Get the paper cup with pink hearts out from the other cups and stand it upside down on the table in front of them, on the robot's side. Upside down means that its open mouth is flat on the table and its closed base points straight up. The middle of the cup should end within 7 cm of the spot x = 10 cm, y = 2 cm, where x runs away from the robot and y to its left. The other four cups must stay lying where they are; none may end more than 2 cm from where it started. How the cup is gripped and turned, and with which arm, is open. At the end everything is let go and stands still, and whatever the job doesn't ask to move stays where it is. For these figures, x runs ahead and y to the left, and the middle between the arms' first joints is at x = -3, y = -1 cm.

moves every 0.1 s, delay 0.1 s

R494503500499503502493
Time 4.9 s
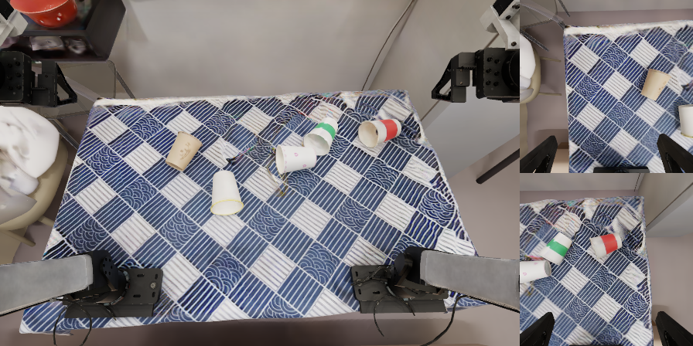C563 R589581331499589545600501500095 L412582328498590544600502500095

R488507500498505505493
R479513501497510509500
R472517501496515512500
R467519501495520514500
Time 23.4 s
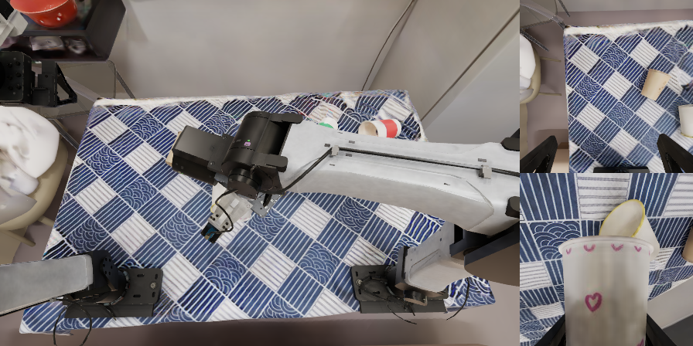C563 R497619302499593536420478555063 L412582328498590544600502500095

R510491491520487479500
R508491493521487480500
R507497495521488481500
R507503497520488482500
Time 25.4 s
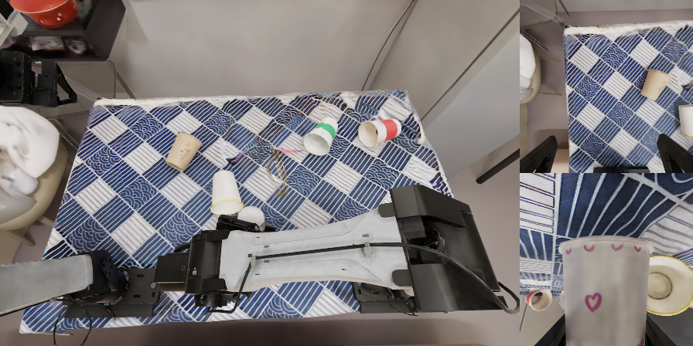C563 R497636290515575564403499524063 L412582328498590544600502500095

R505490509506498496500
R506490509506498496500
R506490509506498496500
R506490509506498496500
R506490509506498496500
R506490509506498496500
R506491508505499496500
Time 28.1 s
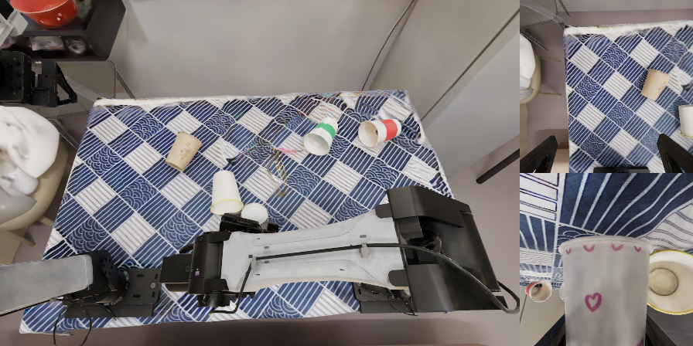C563 R500636292517571568403502522063 L412582328498590544600502500095

R496509500
R495510500
R496511500
R496514500
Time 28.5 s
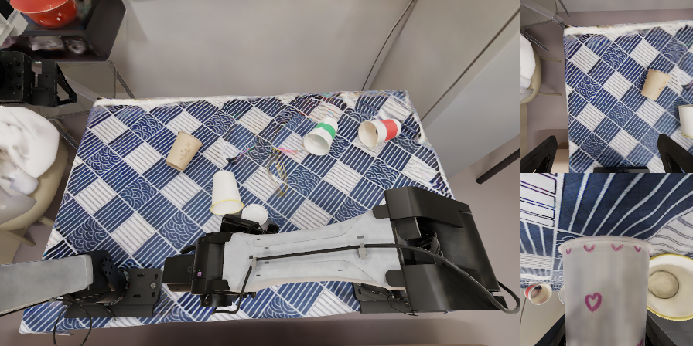C563 R499637292516571568403501522063 L412582328498590544600502500095

R497515500
R496512500
R500500500500500500500
R500500500
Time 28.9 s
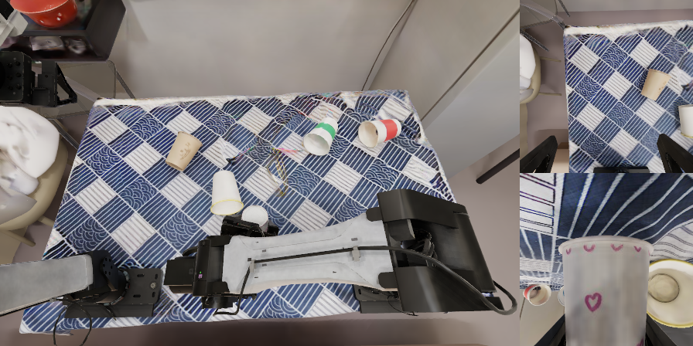C563 R499638292516570569402501522063 L412582328498590544600502500095

hold
hold
R500500500500500500522
R500500500500500500522
R500501500500500500513
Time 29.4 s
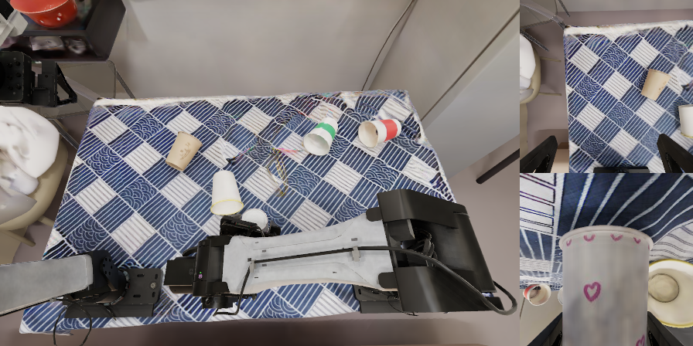C563 R499638292516570569402501522077 L412582328498590544600502500095

hold
hold
R500500500
R502495499500500499511
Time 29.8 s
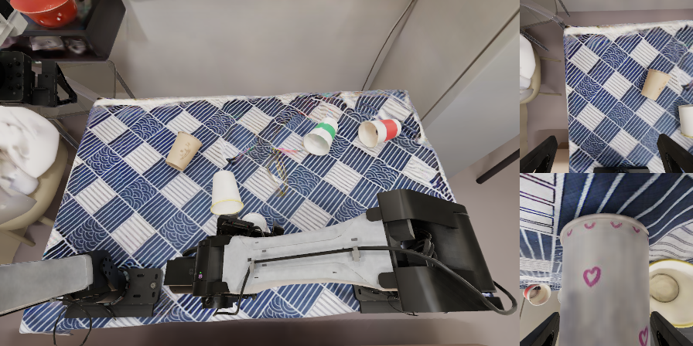C563 R499638292516570569402501522083 L412582328498590544600502500095

R505490498500500497511
R506480497500500497507
R504470496500501498500
R499458495
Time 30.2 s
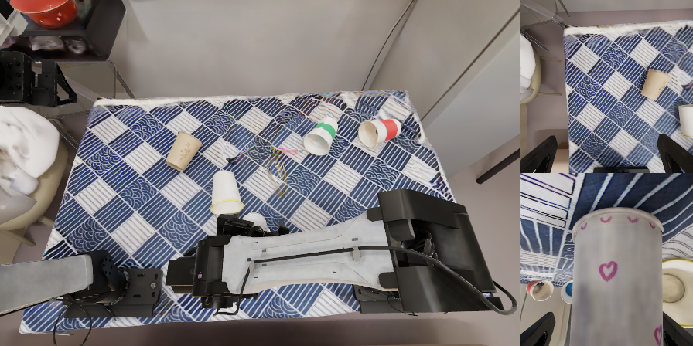C563 R501637292520569569403506522094 L412582328498590544600502500095

R497451493
R497450493500501504500
R499453493500501504500
R500463494499501503500
